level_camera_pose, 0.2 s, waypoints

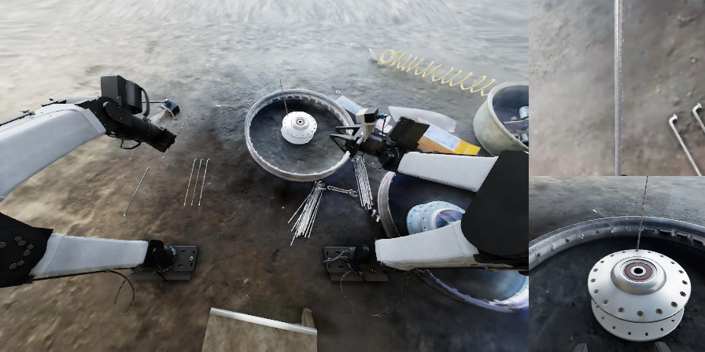R 259 420 356, -76 23 61, 63 2 78, 39. L -335 438 333, 0 91 41, 85 22 -48, 2. Camera 562, 0 91 41, 100 0 0
R565605339424523561563502578039 L416610333500591541585522452002

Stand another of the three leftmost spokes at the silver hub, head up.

R565605339424523561563502578040 L428600351508579560589522460000
